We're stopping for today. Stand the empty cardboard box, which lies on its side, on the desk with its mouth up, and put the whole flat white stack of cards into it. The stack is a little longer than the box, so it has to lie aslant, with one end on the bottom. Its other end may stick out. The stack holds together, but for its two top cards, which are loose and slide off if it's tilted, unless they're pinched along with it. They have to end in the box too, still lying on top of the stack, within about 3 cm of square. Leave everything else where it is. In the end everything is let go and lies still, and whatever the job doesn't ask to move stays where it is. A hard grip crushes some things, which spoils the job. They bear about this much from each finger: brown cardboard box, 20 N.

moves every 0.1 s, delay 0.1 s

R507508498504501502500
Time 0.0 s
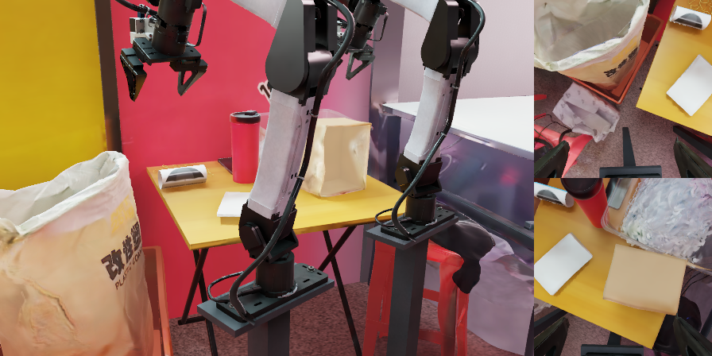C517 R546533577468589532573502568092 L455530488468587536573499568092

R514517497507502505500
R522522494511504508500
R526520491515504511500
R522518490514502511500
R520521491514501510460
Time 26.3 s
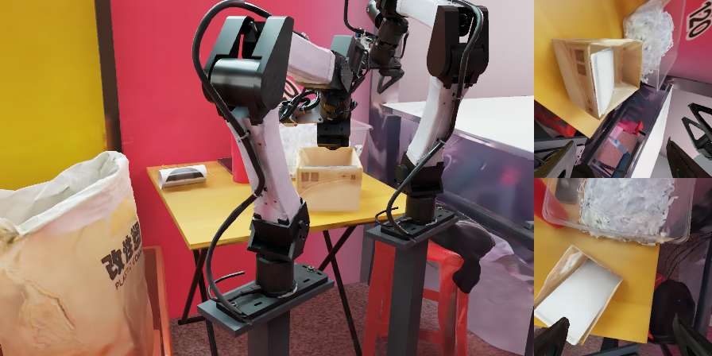C517 R565542582477588541587500549091 L539553528506557582501418557079

hold
hold
hold
hold
hold
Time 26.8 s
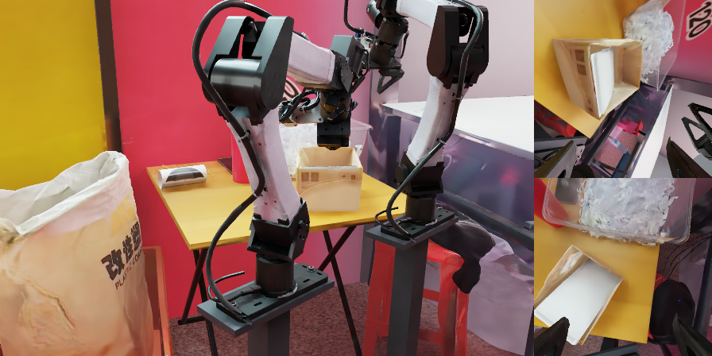C517 R565542582477588541587500549091 L539553528506557582501418557079

done
